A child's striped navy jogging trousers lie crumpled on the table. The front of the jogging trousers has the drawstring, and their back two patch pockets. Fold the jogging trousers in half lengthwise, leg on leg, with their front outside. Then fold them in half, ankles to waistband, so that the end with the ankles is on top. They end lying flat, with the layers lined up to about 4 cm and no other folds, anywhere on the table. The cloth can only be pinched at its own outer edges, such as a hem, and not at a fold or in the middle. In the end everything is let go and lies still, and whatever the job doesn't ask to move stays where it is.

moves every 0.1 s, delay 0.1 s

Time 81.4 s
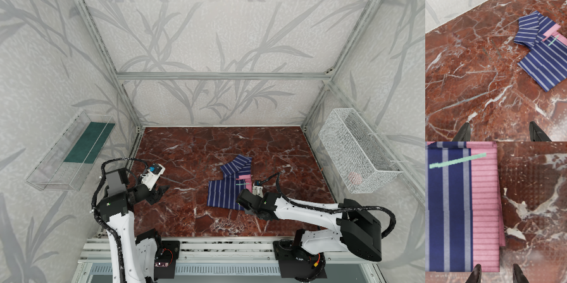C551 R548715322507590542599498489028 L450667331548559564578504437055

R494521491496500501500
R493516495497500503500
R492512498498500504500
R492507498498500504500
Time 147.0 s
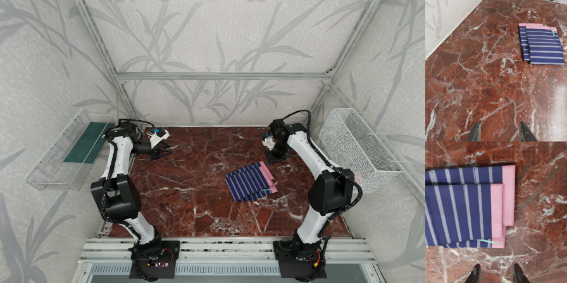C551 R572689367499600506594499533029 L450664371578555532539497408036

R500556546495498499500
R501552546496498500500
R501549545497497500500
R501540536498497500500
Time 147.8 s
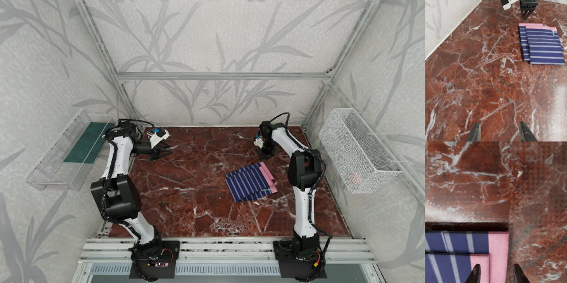C551 R571712386500600499593500537029 L450664371578555532539497408036

R504510503
R504510503
R504510503
R503509502
R501507501
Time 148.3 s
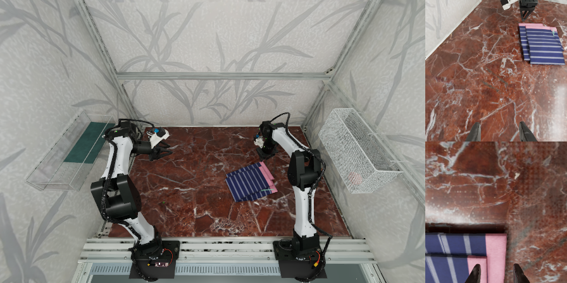C551 R572713386501600498593500537029 L450664371578555532539497408036

R499504500
R499500501
hold
hold
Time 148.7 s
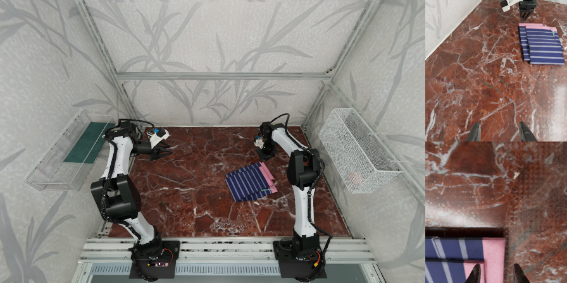C551 R572714386501600498593500537029 L450664371578555532539497408036

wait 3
R500507501
R500514501
R500518501
R500521498
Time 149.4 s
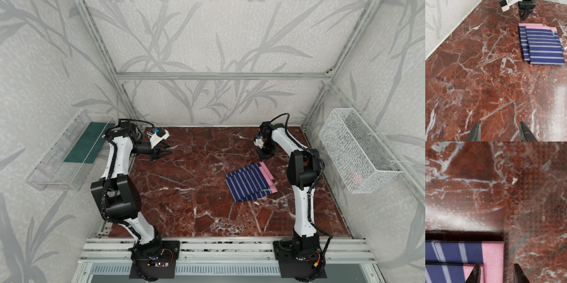C551 R572715388500600499593500537029 L450664371578555532539497408036

R501518496498500500496
R501512496
R501508496498500500486
R501506496498500500488
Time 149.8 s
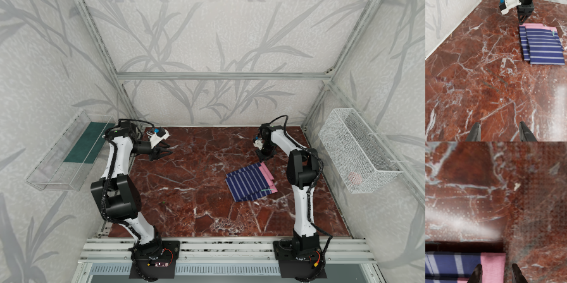C551 R572718388500600499593500537020 L450664371578555532539497408036

R501506495498500499489
R501506495498500499494
R501506495498500499487
R501505496498500500488
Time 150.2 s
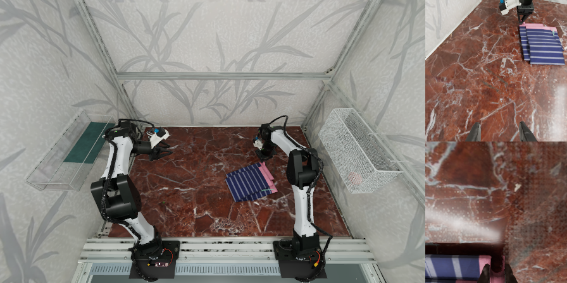C551 R572719387500600499593500537012 L450664371578555532539497408036

R500503497499500500489
R500501498
hold
hold
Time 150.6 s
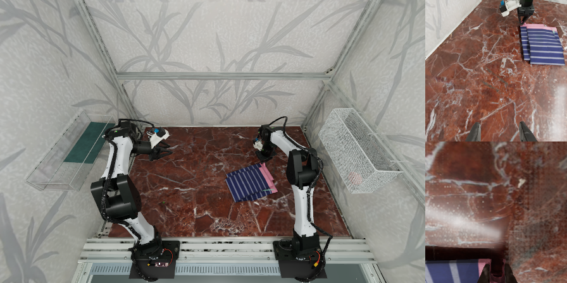C551 R572720387501600498593500537012 L450664371578555532539497408036

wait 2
R500494500
R499489499
R499481498
R499474497
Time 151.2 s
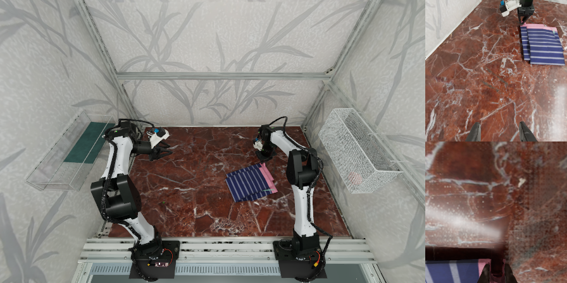C551 R572720386501600497593501537012 L450664371578555532539497408036

R501473493501503500490
R502474490502505500490
R503480489503506501490
R503486489503507501490
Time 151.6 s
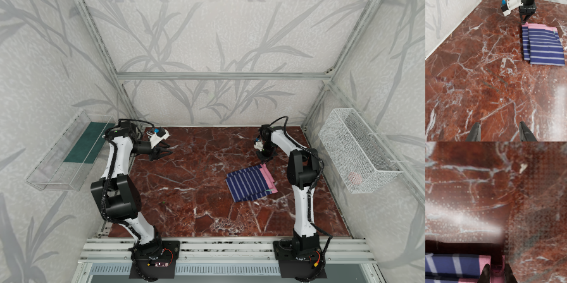C551 R572718383501600494594501535012 L450664371578555532539497408036

R503495496504506501490
R502502502505504501490
R502501504505503501507
R501497506505502501500
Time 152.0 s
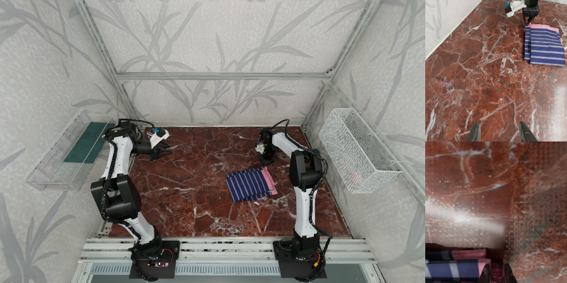C551 R573720380501600494595501532012 L450664371578555532539497408036

R500495505504502500514
R500495504503502500508
R500494503502502500500
R500494501
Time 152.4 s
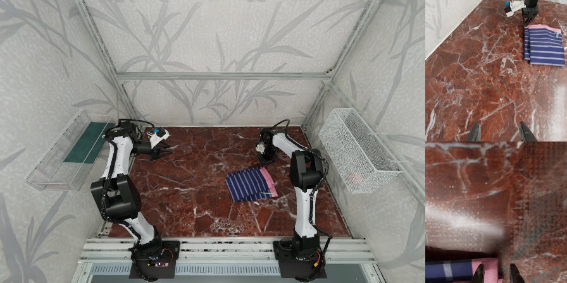C551 R573720381501600496595500532020 L450664371578555532539497408036

R500494501
R500494501
R500494501
R500489501502501501507
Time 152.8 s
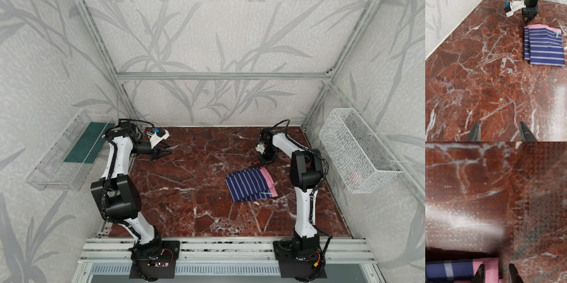C551 R573720381501600496595500531020 L450664371578555532539497408036

R500485501501501501507
R500471498
R500458496
R500452482502499500500
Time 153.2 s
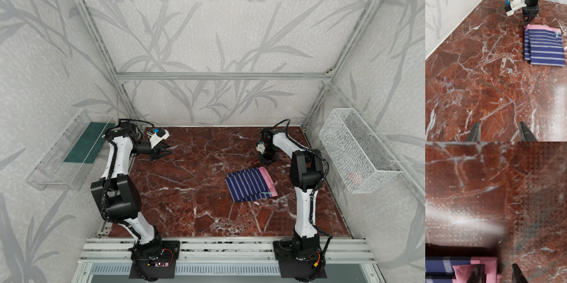C551 R574717381501600495595500530026 L450664371578555532539497408036

R501452468503498501500
R501461459
R501472460
R499485477
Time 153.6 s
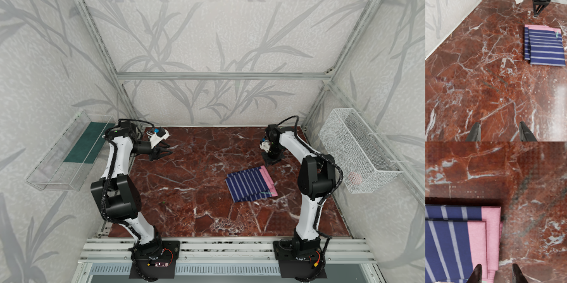C551 R575703371501600499595500530026 L450664371578555532539497408036

R497495488
R497499496
R496500497
R496499498
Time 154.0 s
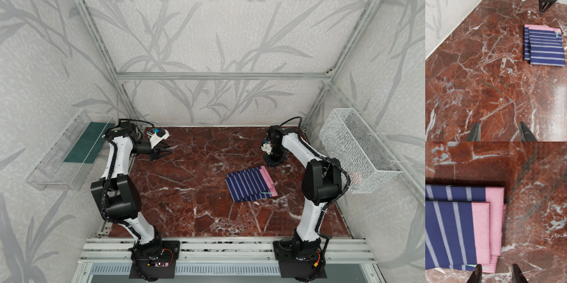C551 R575703368501600498595500530026 L450664371578555532539497408036

R496499499
R497498499
R498498500
hold
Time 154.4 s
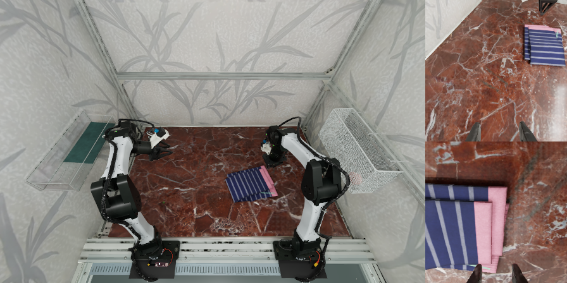C551 R574702368501600498595500531026 L450664371578555532539497408036

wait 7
R490502495500496500500
R480503490500493500500
R462507481500486500500
R449510476500482500500
R443512475501479500500
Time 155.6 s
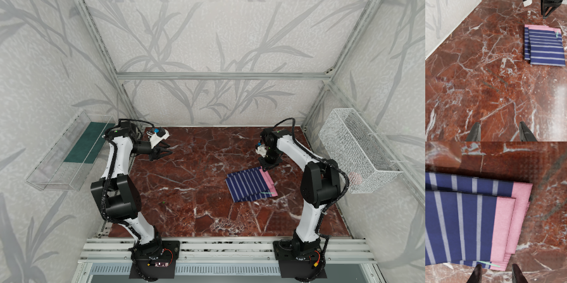C551 R564703362501600497590500543026 L450664371578555532539497408036

R441513476502479500500
R448516480502482500500
R455520483502484501500
R472527491502490500500
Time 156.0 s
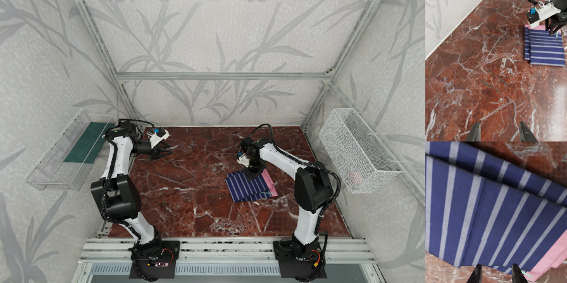C551 R545707352501600498578500563026 L450664371578555532539497408036

R484534497501495500500
R494533503
R498532506
R499526507
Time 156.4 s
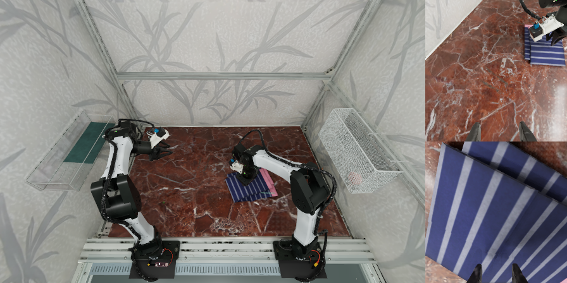C551 R541713350501600498574500567026 L450664371578555532539497408036

R500521505
R501512504
R501506503
R503496502
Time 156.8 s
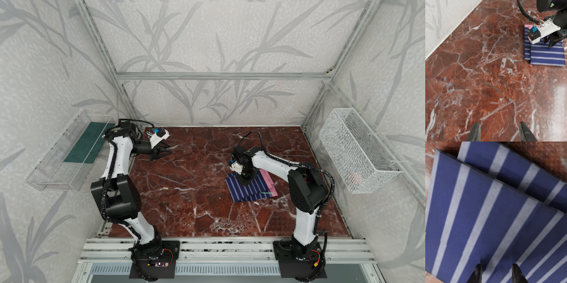C551 R540714351500600499574500567026 L450664371578555532539497408036

R503487503
R507468504500502499500
R511453504501503500500
R522441503505506502500
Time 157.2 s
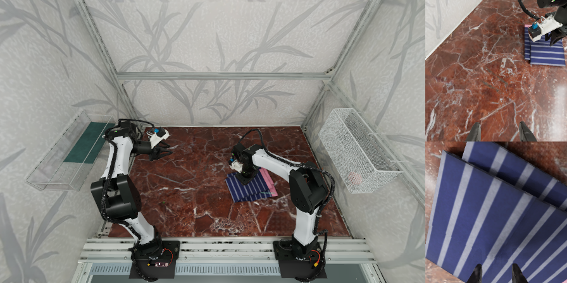C551 R541708351501600499575500567026 L450664371578555532539497408036

R531435502508508504500
R538435500511510506500
R538436501513511507500
R531448502512509505500
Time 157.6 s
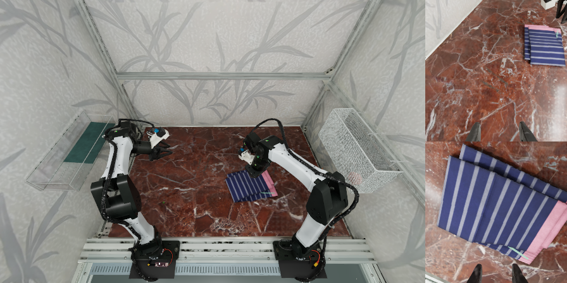C551 R551686351494599511581498559026 L450664371578555532539497408036

R524459504510507504500
R513479505505504502500
R507493506502503500500
R502499507
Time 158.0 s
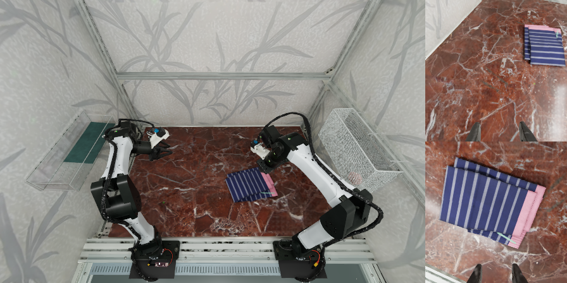C551 R557676350491598519584497554026 L450664371578555532539497408036

R500500508
R500499509
R500499509
R500500509
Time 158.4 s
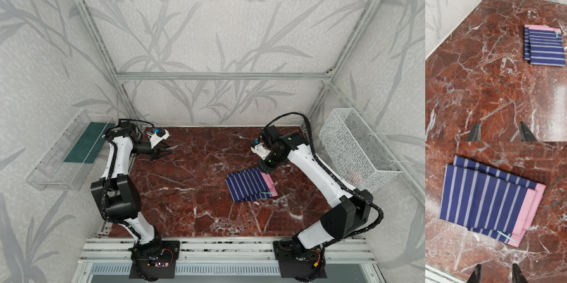C551 R557675350491598519584497554026 L450664371578555532539497408036

R500502507
R500503506
R500502504
R500500503
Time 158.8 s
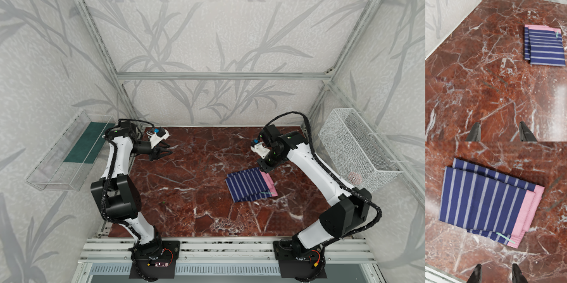C551 R557676351492598519584497553026 L450664371578555532539497408036

R500499502
hold
hold
hold
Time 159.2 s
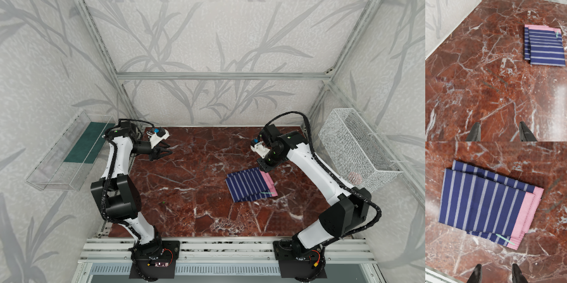C551 R557676352491598520585497553026 L450664371578555532539497408036

hold
hold
hold
hold
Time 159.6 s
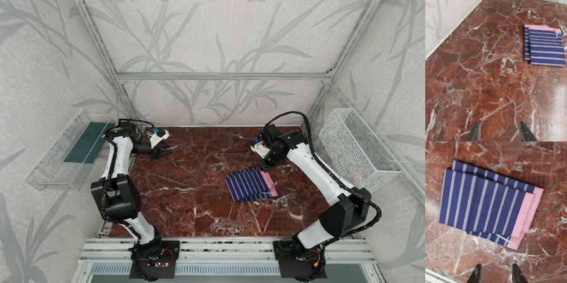C551 R557676352491598520585497553026 L450664371578555532539497408036

hold
hold
hold
hold
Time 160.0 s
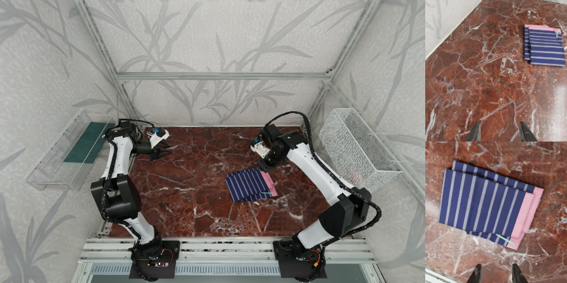C551 R557676352491598520585497553026 L450664371578555532539497408036

hold
hold
hold
hold
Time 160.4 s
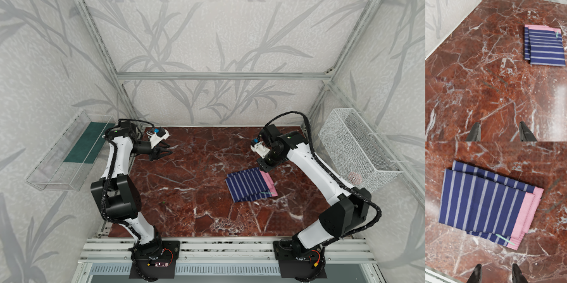C551 R557676352491598520585497553026 L450664371578555532539497408036

done
